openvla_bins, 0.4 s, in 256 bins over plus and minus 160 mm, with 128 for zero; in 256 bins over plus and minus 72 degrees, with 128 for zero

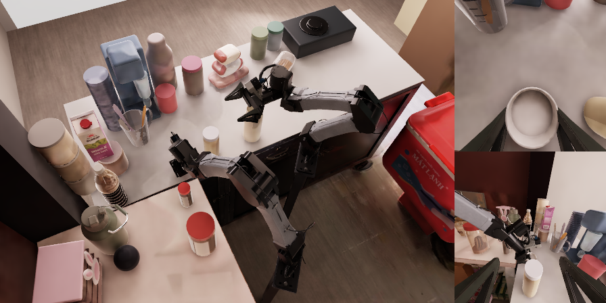R 23 -148 1205, -89 39 -24, -45 -81 37, 91. L -171 37 1365, -32 -7 95, 85 -47 25, 66. Camera 1209, 0 -53 -85

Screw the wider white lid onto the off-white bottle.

128 128 128 128 128 128 254 119 93 84 166 139 104 170
